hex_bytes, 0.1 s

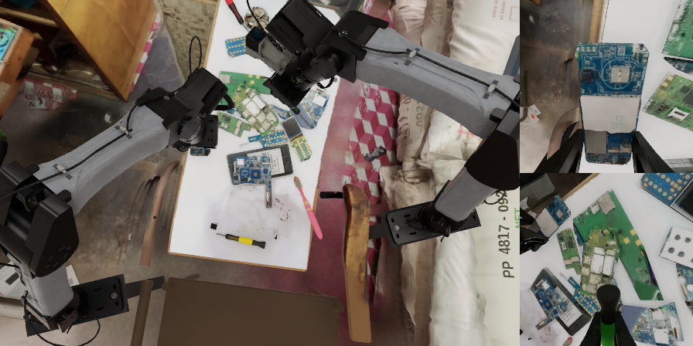R 41 672 328, -36 92 13, 58 12 80, 13. L -129 774 266, 2 98 21, 100 -1 -3, 46. Camera 829, 1 97 23, 100 -1 0

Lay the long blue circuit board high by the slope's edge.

8008008008007F9804FFF7FB7FD8038007F9800A6E
